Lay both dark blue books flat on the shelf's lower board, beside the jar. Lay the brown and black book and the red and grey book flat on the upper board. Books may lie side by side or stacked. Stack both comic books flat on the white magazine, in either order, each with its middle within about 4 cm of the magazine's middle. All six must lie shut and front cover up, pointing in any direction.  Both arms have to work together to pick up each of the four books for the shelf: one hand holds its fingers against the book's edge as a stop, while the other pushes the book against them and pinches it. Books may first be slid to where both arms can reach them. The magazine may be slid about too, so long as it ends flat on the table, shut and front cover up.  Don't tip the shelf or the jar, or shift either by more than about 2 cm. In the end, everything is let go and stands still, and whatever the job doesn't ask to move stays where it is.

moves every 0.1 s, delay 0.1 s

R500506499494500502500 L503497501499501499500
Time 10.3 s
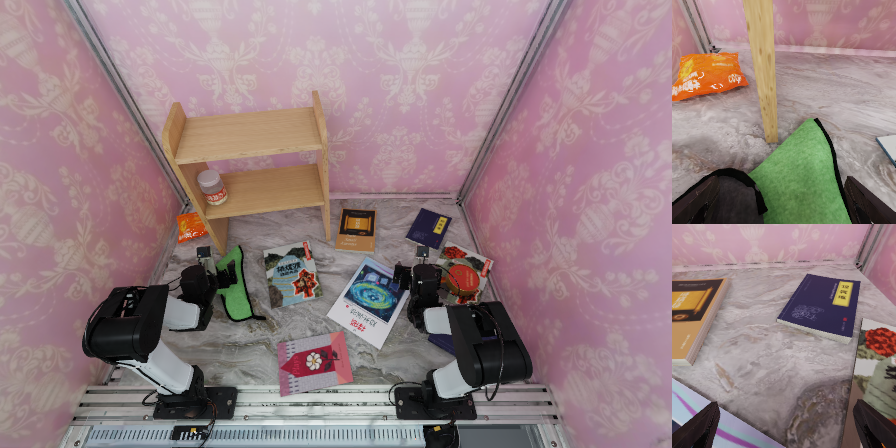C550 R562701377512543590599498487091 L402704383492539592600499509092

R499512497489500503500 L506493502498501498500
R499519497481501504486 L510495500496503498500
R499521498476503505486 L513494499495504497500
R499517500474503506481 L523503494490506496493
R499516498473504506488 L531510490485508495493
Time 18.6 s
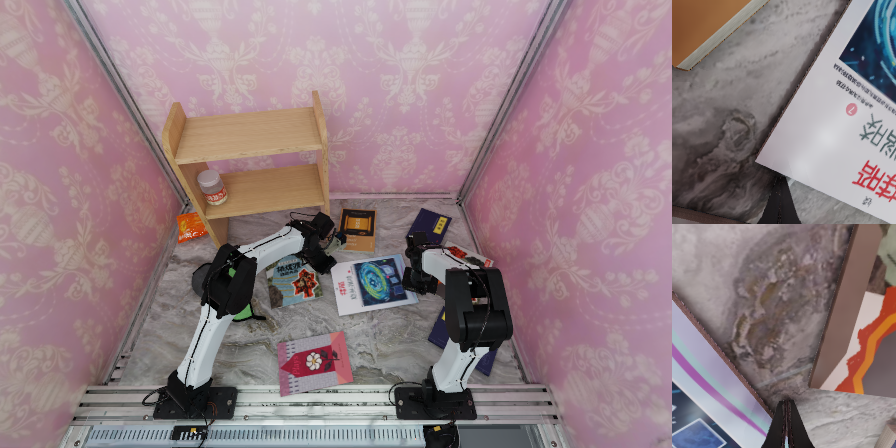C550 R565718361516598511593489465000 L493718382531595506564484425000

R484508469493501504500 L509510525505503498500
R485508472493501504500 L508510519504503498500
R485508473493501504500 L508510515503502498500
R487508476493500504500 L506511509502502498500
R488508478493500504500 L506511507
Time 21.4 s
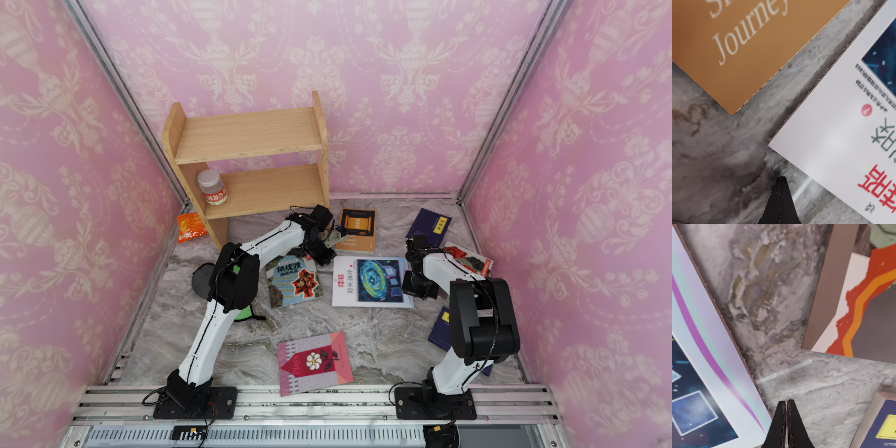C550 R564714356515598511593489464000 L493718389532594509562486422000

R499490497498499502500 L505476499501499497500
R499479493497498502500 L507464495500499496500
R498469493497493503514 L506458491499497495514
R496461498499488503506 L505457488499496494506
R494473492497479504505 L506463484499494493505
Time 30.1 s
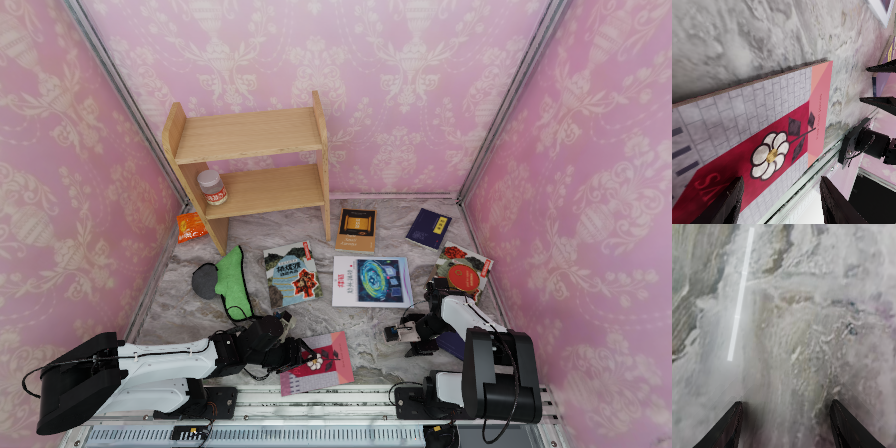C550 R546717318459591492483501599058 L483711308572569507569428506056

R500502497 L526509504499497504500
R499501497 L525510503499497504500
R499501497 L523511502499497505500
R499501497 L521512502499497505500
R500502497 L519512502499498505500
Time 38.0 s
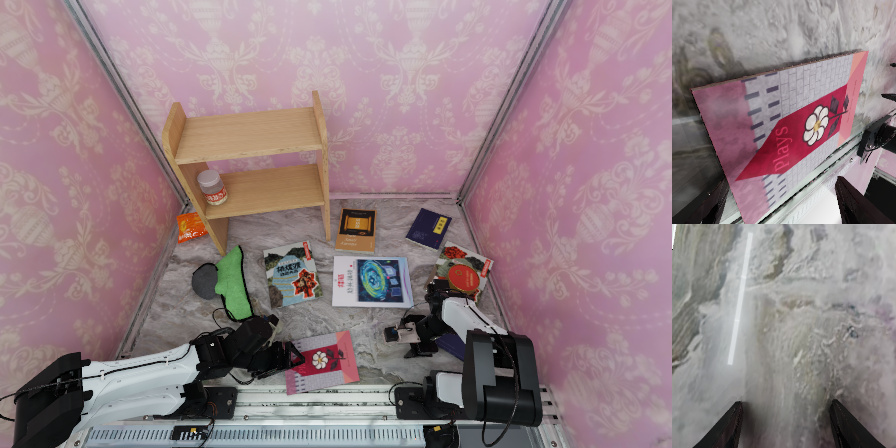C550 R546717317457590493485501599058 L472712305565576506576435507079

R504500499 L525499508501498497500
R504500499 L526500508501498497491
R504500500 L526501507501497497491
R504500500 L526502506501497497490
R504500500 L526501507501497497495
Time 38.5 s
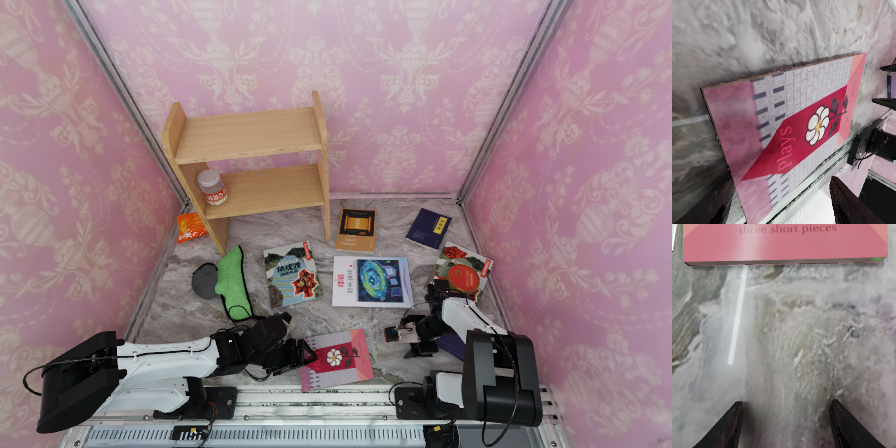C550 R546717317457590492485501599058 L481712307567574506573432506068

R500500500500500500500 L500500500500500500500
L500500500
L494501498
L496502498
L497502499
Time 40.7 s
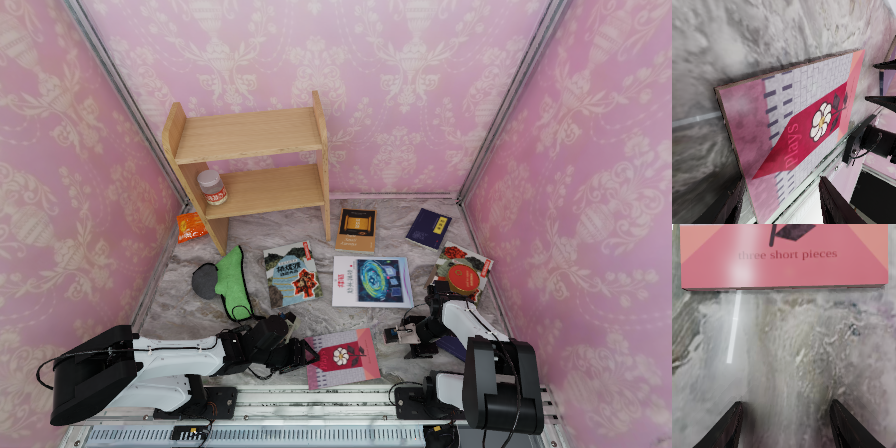C550 R546717317459591494486500599058 L483713307571570504570429505055

R501502495 L514508503500497504500
R501502495 L515508503500497504500
R501502495 L513508503499497504500
R501502495 L512509502499497504500
R501502495 L510509502499498504500
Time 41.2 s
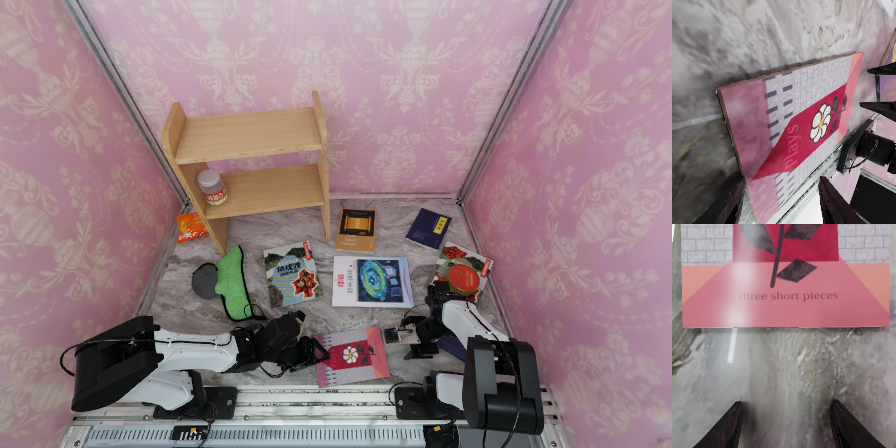C550 R546717317459591494486501599058 L490713309571570505570429505055

R500502495 L510509501499498505500
R500502496 L509510501499498505500
R500501496 L509510500499498505500
R501501497 L508510500499498505500
R501501497 L507511500499498505500
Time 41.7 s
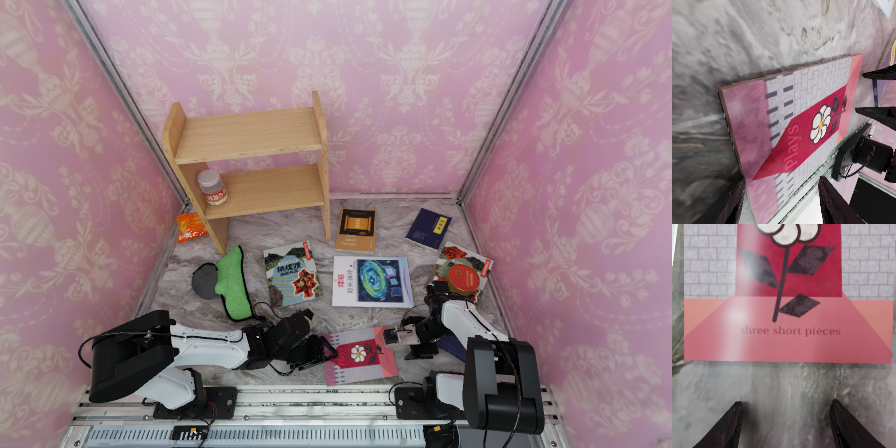C550 R546717316459591493485501599058 L496713309571570505570429504054

R500501497 L507511500499498505500
R500501497 L507511501499498505500
R500501497 L507512500499498505500
R500501496 L507512500499498505500
R500503496 L505512499498498505500
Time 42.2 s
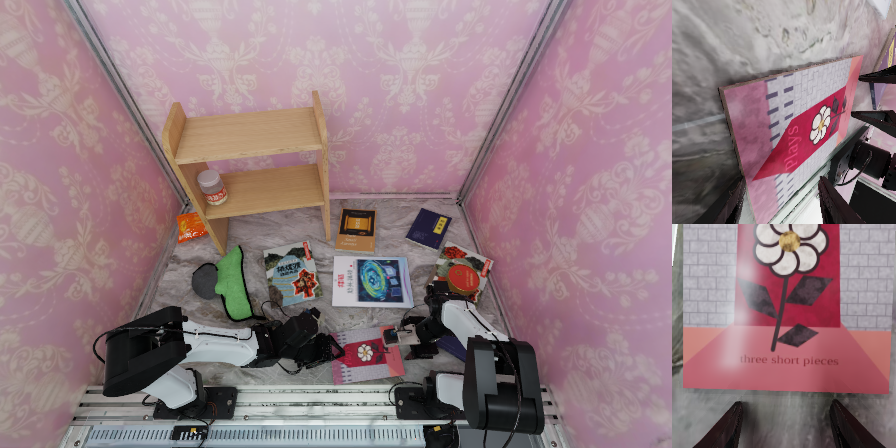C550 R546717316460591493485501599058 L501713310571570505570429504054

R500505496 L503513499498498506500
R499506496 L504511499499498505500
R499508496 L506510499500499503500
R499509496498500501500 L507508500
R499510495 L509506500501499500500
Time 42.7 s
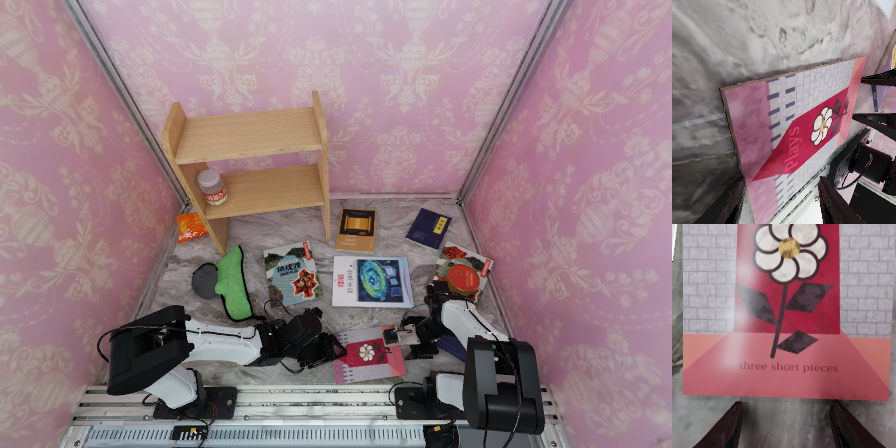C550 R546717316460591493486501599058 L501714310570572505571430505054

R498510495 L511505500
R498510495498500501500 L513503501502499499500
R498510495 L513503501
R498510495 L513503501
R498510495 L513503501
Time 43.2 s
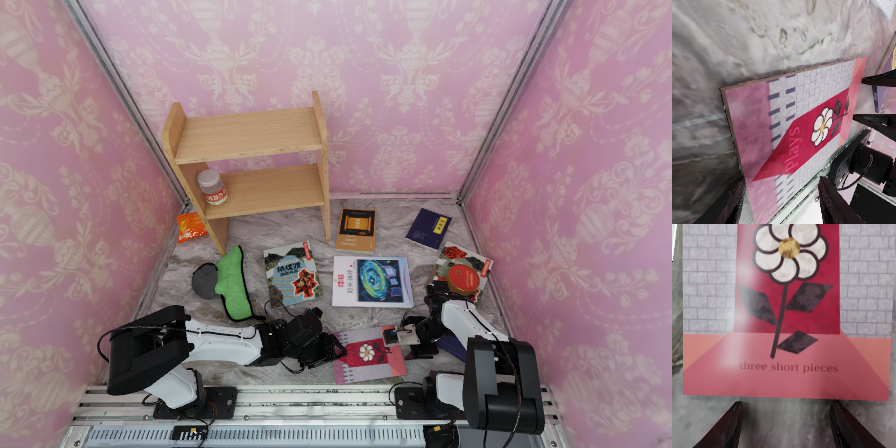C550 R546717316460591493486501599058 L501714310569572505572431506054

R498510495 L513503501
R498510495 L513503501
R498510495 L513503501
R498510495 L513503501
R498510495 L513503501
R498510495 L513503501
R498510495 L513503501
R498510495 L513503501
R498510495 L513503501
R498510495 L513503501
R498510495 L518488504503501493500
R498510495 L523473508505502488500
R498510495 L531467509506502485500
R498510495 L538460511508502482500
R498510495 L544453511509502479500
R498510495 L549446513510502476500
R498510495 L551437514512503474500
R498510495 L554429515515503472500
R498510495 L555423515518502472500
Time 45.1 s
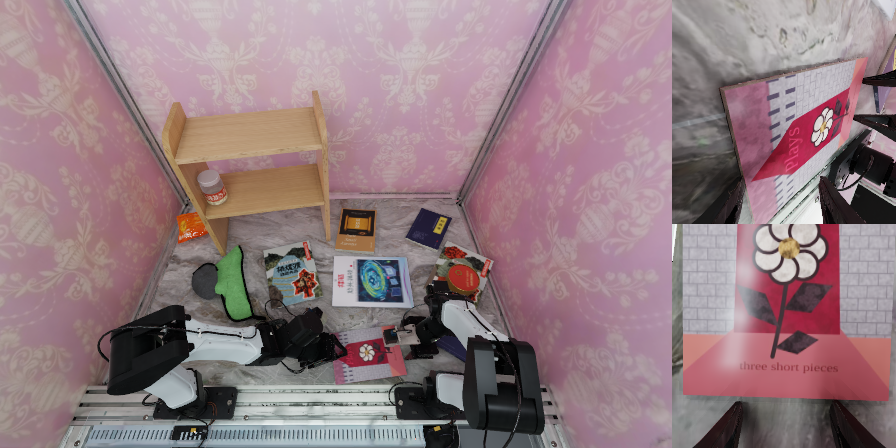C550 R546717316460591493486501599058 L501714310569573505572431506055

R498510495 L556418517521501472500
R498510495 L557414518526500472500
R498510495 L557409518529499471500
R498510495 L555409516534498471500
R498510495 L552410516537497471500
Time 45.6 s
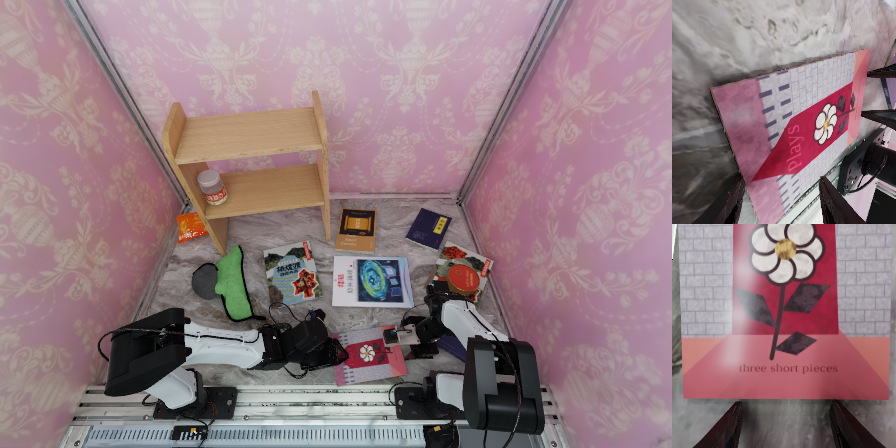C550 R546717316460591493486501599058 L502713308564576512577436495055

R498510495 L552415513541498472500
R498510495 L551421511542498473500
R498510494 L550426506540500473500
R498510494 L549430501536501473500
R498510494 L550432500526501472500
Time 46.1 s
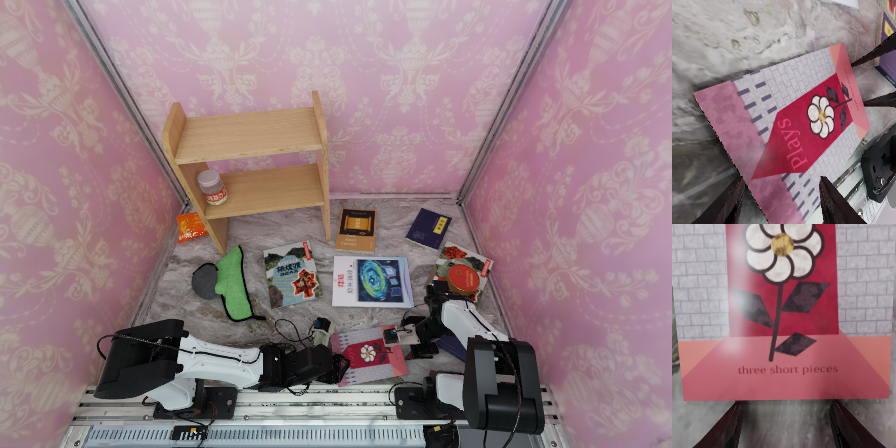C550 R546717316460591493486501599058 L502712306561571535579449466055

R498510494 L552434498518500472500
R498510494 L549437502509494471500
R498510494 L548441503504489471500
R498510494 L546444505502481471500
R497510494 L545448506501474472500
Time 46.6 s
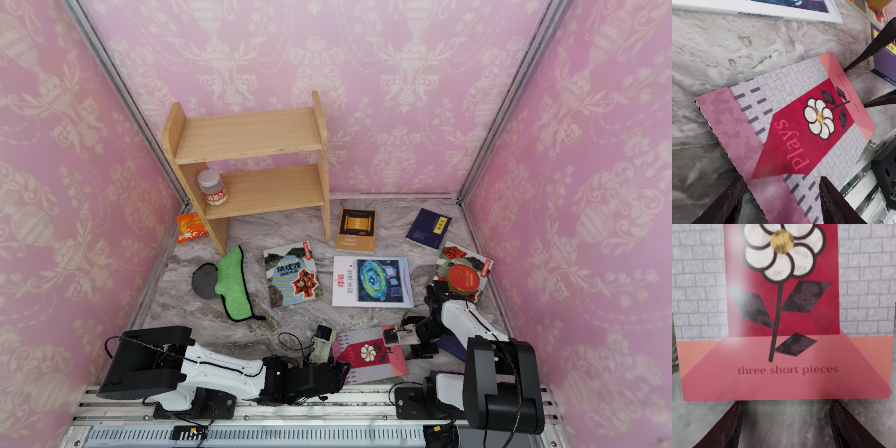C550 R546717316460591493485501599058 L502711306557567548582456465055

R498510494 L544451506501469472500
R498510494 L544454505502467472500
R497510494 L546455503502469470500
R497510494 L549455501503472468500
R497510494 L552451498503481464500
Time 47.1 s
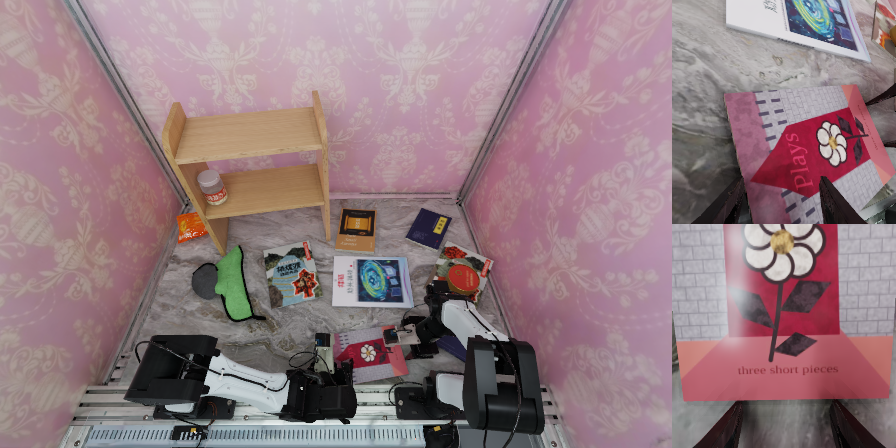C550 R546717316460591493485501599058 L503712308536564569591460489056

R497510494 L556447495503490461500
R497510494 L559441494500499456500
R497510494 L562438493497506453500
R497510494 L557434492496510447500
R497510494498500502500 L553427491495513442500
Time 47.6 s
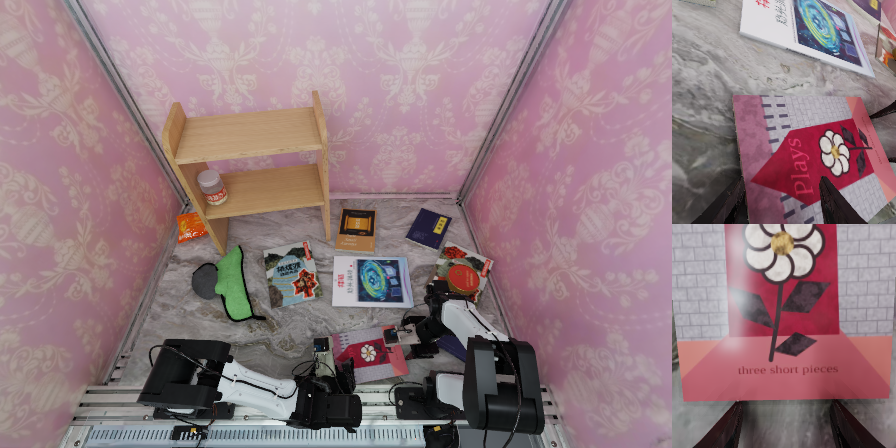C550 R547717317461592493485501599058 L503713308538559571589456490056

R497510494498500502500 L546424491494513440500
R496510494498500502500 L539425493494512439500
R496510494498500502500 L534433494490510441500
R497510494498500502500 L530442495487507443500
R497510494498500502500 L530445495482508446500
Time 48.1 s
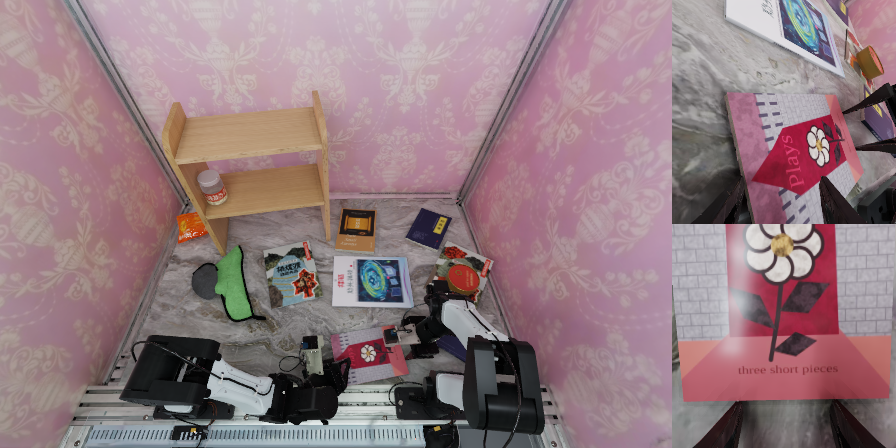C550 R547717317461592493485501599058 L502712308559550563572432486056

R497510494498500502500 L531449495479510450500
R496510494498500502500 L530452496476513454500
R496510494498500502500 L529452498474516457500
R496510494498500502500 L527455500478516462500
R496510493498500502500 L525458501483516468500
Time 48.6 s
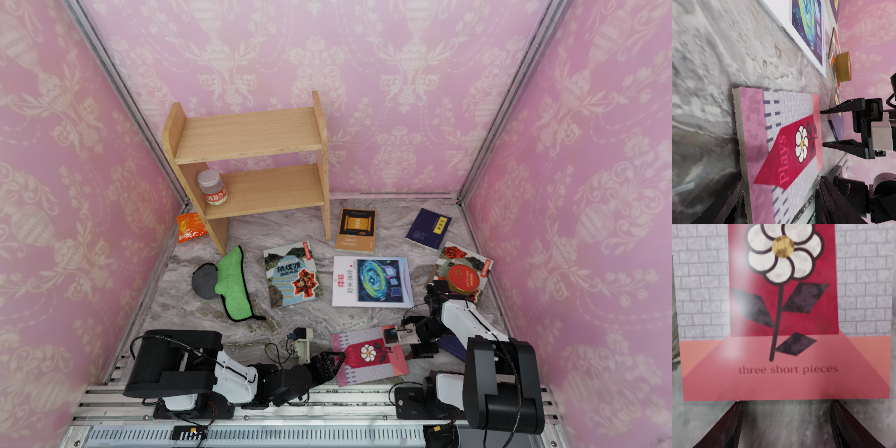C550 R547717317461592493486501599058 L503710310578542545546411504056

R496510493498500502500 L517469496492515478492
R496510493498500502500 L506486495498514489492
R496510493498500502500 L501496495499512496478
R496510493498500502500 L498501496499510500482
R496510493498500502500 L496503497499507502460
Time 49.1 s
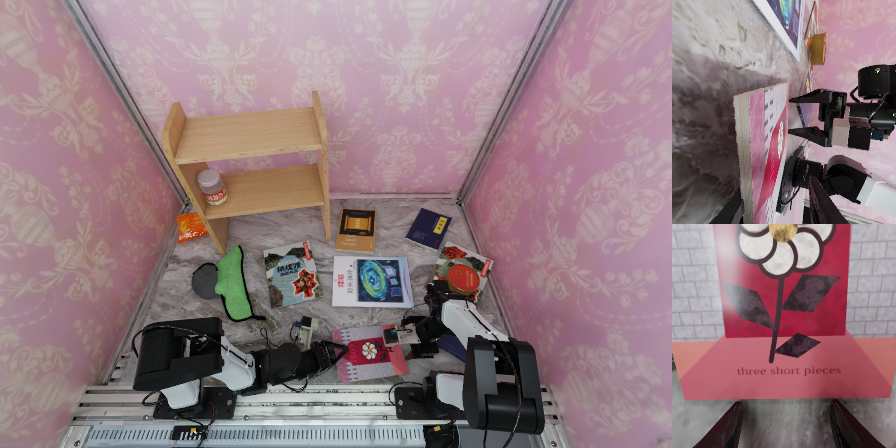C550 R547717317461592493486501599058 L505705311589535531534406506031

R496510493498500502500 L495505498499505504469
R496510493498500502500 L496501500500503502487
R496510493498500502500 L496506500500501503493
R496510493498500502500 L496507500500501503493
R496510493498500502500 L496507500500500503493
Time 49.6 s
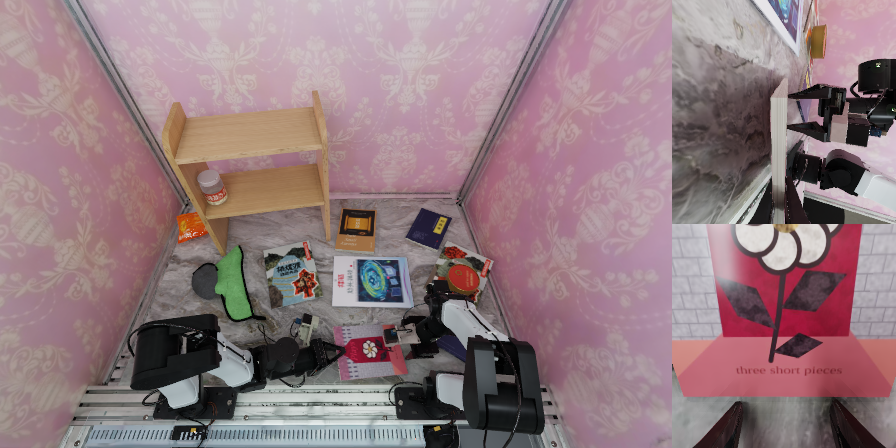C550 R547717317461592493486501599058 L505704311590534528534406506007

R496510493498500502500 L496507499500500503493
R496510493498500502500 L496507499500500503493
R496510493498500502500 L496507499500500503493
R496510493498500502500 L496507499500500503493
R496510493498500502500 L496507499500500503493
R496510493498500502500 L496507499500500503493
R496510493498500502500 L496506499500500503493
R496510493498500502500 L496507499500500503493
R496510493498500502500 L497506499500500503493
R496510493498500502500 L497506499500500503493
R496510493498500502500 L497506499500500503493
R503499492498498502500 L497507501499499503493
R510487491498496502500 L498507502499497504493
R519476494496497500500 L499497505499495503493
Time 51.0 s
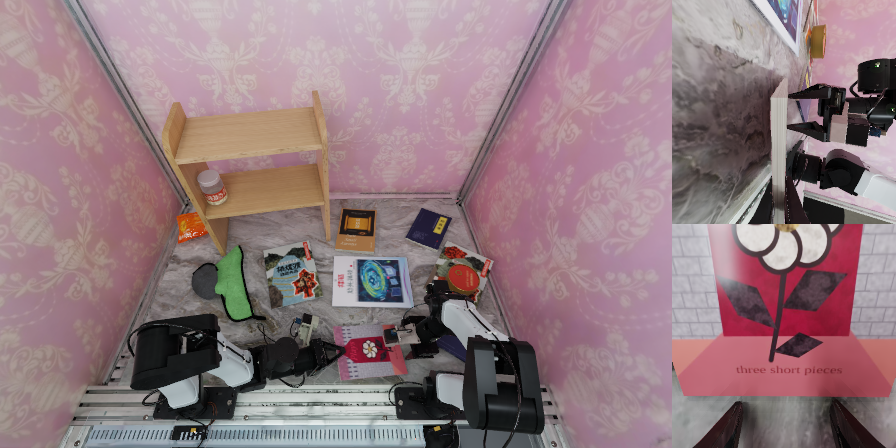C550 R547717316461591491485503599058 L505704311590534528534406506007

R525467500496499499500 L500488508499494501493
R526469525502503493500 L495477513499491502493
R526477540504506488500 L491468516499489501493
R522488551505508482507 L486456519500486500493
R521493560505511478507 L485445521501484497493
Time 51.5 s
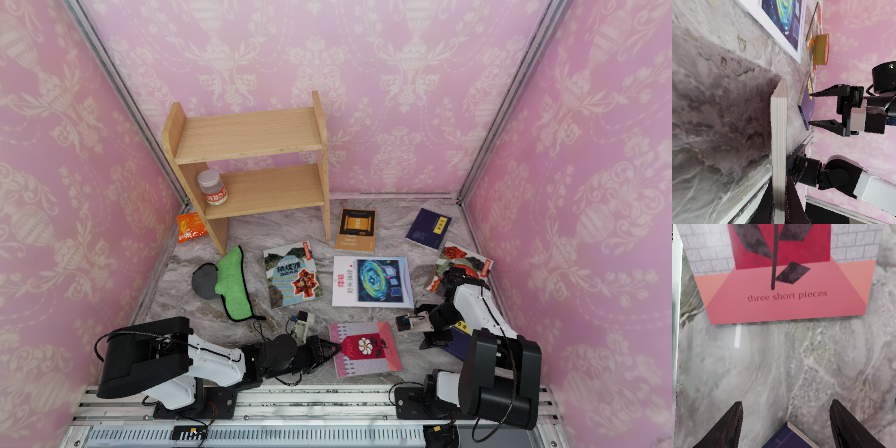C550 R557708324470595492489505599061 L500700313585540533540409508007

R521495572506512473509 L477429529503478494494
R524495584507513469505 L468419534505473492494
R523494588507512467508 L454407540507468491494
R522493584506510468505 L443402543507464490494
R517494575507509474506 L437398544507462489494
